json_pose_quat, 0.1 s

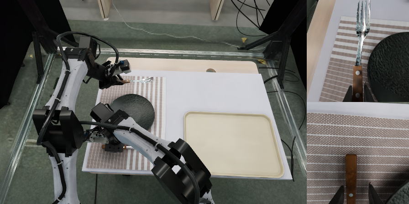R 286 140 25, 2 23 -97, 100 2 3, 32. L 528 130 114, 20 -60 -78, -98 -18 -11, 14. Camera 58 -16 798, 48 1 -88, 4 -100 1
{"right": {"position": [0.286, 0.140, 0.025], "rotation": [0.074, -0.693, -0.712, -0.090], "gripper": 0.032}, "left": {"position": [0.528, 0.130, 0.114], "rotation": [0.171, 0.711, -0.619, 0.288], "gripper": 0.014}}

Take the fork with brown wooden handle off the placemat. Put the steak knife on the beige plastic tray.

{"right": {"position": [0.278, 0.133, 0.015], "rotation": [0.072, -0.698, -0.709, -0.070]}, "left": {"position": [0.529, 0.130, 0.116], "rotation": [0.170, 0.711, -0.619, 0.288], "gripper": 0.007}}
